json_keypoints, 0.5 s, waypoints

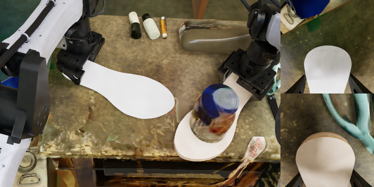R 441 -278 19, 3 0 -100, -64 -77 -2, 73. L 483 98 18, -2 -2 -100, 92 -40 -1, 72. Camera -1 4 723, 51 -5 -86, 0 -100 6
{"right": {"points": [438.3, -278.3, 139.2, 470.9, -242.3, 20.1, 411.9, -313.9, 18.5]}, "left": {"points": [486.3, 101.2, 137.5, 525.5, 80.0, 17.0, 441.4, 116.3, 18.1]}}

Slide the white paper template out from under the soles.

{"right": {"points": [438.9, -279.2, 139.3, 477.2, -235.4, 20.4, 405.6, -320.8, 18.2]}, "left": {"points": [489.0, 100.0, 138.6, 539.0, 78.6, 18.0, 436.6, 122.4, 19.2]}}
